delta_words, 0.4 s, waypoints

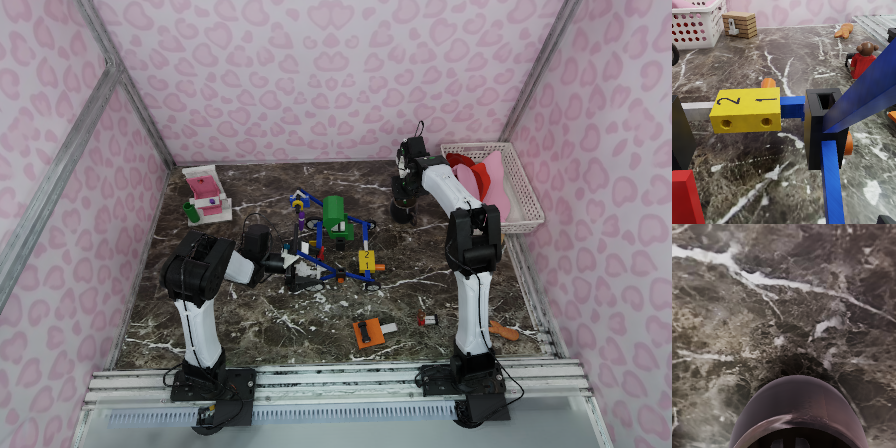R 207 892 709, -7 91 40, 99 0 16, 7. L -51 914 467, 98 19 1, 1 0 -100, 87. Camera 986, 0 83 55, 100 0 0

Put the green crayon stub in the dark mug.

R right 3 down 20 near 2 tipnear 2 close 7 L right 0 tipaway 0 close 1
